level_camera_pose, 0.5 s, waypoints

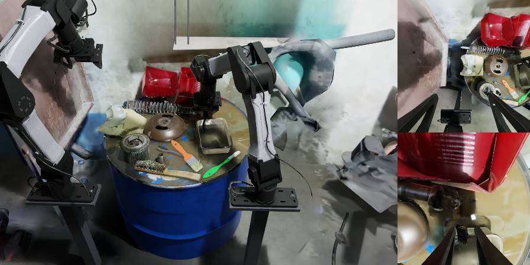R 31 734 999, -1 95 31, 100 -2 8, 35. L -361 471 899, 1 89 46, 100 0 -2, 92. Camera 790, 0 64 77, 100 0 0
R508684500499595531600498508035 L410618475501589546600500498092

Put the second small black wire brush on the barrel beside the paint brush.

R507684499497595530600500509022
